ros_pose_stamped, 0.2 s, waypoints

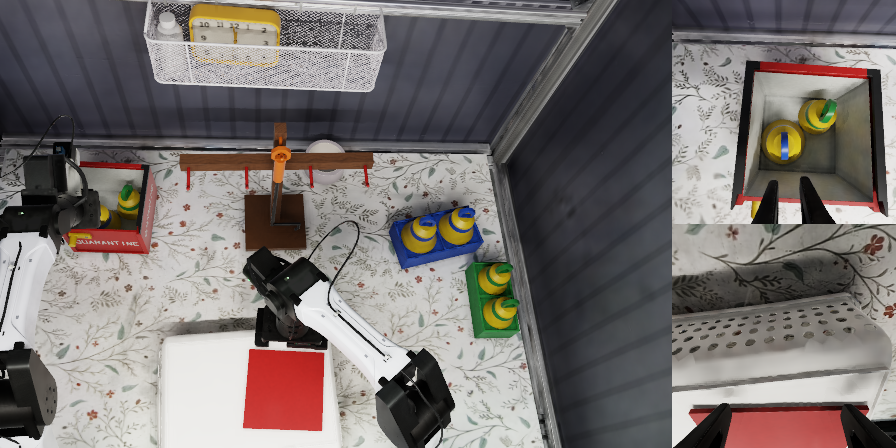R 274 -64 105, -12 0 -99, -8 -100 2, 80. L 528 319 162, 56 0 -83, 2 -100 1, 17. Camera 2 -2 1205, 42 -13 -90, -6 -99 12
right_pose: {position: {x: 0.2742, y: -0.0643, z: 0.1051}, orientation: {x: 0.997, y: -0.042, z: -0.060, w: 0.005}}
right_gripper: {position: 0.0799}
left_pose: {position: {x: 0.5285, y: 0.3191, z: 0.1617}, orientation: {x: 0.956, y: 0.011, z: 0.292, w: 0.004}}
left_gripper: {position: 0.0172}

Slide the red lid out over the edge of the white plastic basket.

right_pose: {position: {x: 0.2788, y: -0.0608, z: 0.0987}, orientation: {x: 0.998, y: -0.037, z: -0.047, w: -0.008}}
right_gripper: {position: 0.0802}
left_pose: {position: {x: 0.5286, y: 0.3192, z: 0.1618}, orientation: {x: 0.957, y: 0.012, z: 0.291, w: 0.003}}
left_gripper: {position: 0.0165}
